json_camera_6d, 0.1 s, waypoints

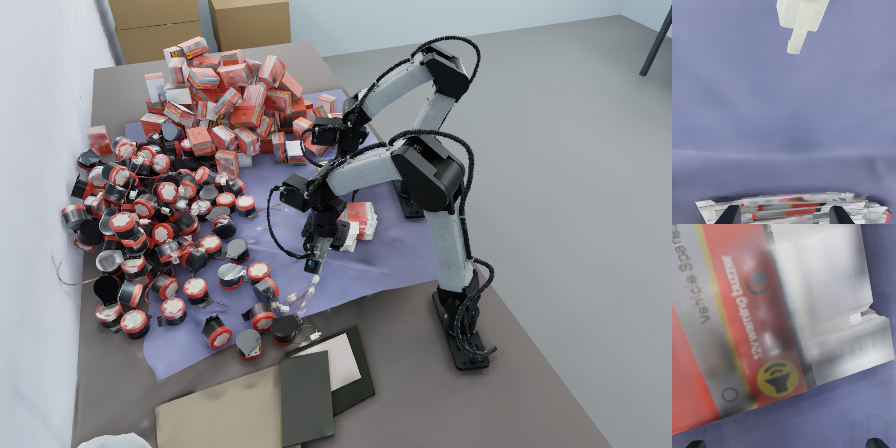R 14 -82 1326, -12 85 51, -96 -23 16, 68. L -20 58 1172, 4 55 84, -95 -24 20, 39. Camera 886, 0 -73 -69
{"right": {"position": [0.014, -0.082, 1.326], "rotation": [-0.252, 0.468, -0.847, -0.960, -0.232, 0.158], "gripper": 0.068}, "left": {"position": [-0.020, 0.058, 1.172], "rotation": [-0.305, 0.803, -0.512, -0.952, -0.235, 0.197], "gripper": 0.039}}

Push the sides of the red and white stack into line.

{"right": {"position": [0.028, -0.069, 1.335], "rotation": [-0.257, 0.464, -0.848, -0.964, -0.189, 0.189], "gripper": 0.068}, "left": {"position": [-0.019, 0.070, 1.184], "rotation": [-0.281, 0.829, -0.484, -0.957, -0.205, 0.204], "gripper": 0.041}}
